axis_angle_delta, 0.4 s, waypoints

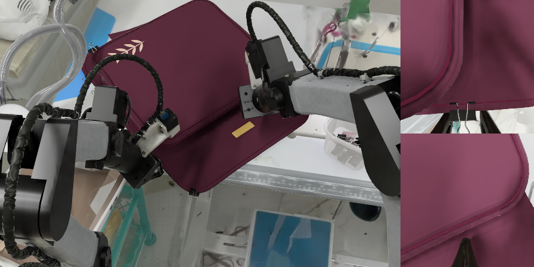R 436 24 37, 55 23 -80, 39 -92 0, 0. L 257 206 8, 37 -34 -86, -65 -76 2, 33. Camera -211 28 821, 57 10 -82, 17 -99 0

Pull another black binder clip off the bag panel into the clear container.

right position: 1.3 0.5 -0.1; rotation: 0.76 -0.60 0.24 0.4
left position: 0.5 -0.4 0.6; rotation: 0.31 -0.37 0.88 3.1; gripper: 1.5
